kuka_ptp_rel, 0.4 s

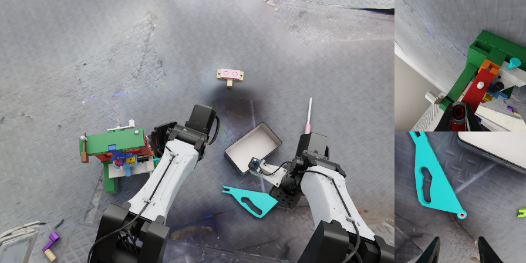R joints -37 97 49 -42 0 -78, 213 -325 109, 1 -1 -100, 65 -76 2, 48. L joints -38 130 98 -49 -48 51, 441 -15 163, 53 52 -66, -81 9 -58, 17. Camera 165 -64 875, 34 -10 -93, -29 -96 0

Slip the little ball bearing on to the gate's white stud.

R: GRIP(47.6)
L: PTP_REL {A1 -0.24, A2 0.97, A3 -0.08, A4 0.43, A5 0.92, A6 -0.05}
L: GRIP(0.0)
